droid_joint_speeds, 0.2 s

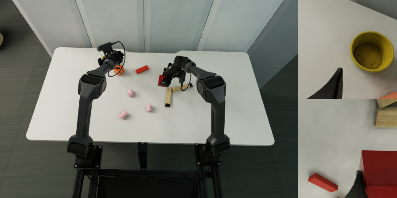R joints 20 129 -93 22 50 105, 433 -93 84, 7 37 -92, -98 19 0, 50. L joints -14 138 -105 50 36 -78, 584 242 101, 59 31 -75, 47 -88 0, 99. Camera -189 25 1021, 47 -3 -88, -2 -100 2

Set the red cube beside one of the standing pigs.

[0.09, 0.02, -0.07, 0.00, 0.04, -0.01, 0.63, 0.00, 0.00, 0.00, 0.00, 0.00, 0.00, 0.00]
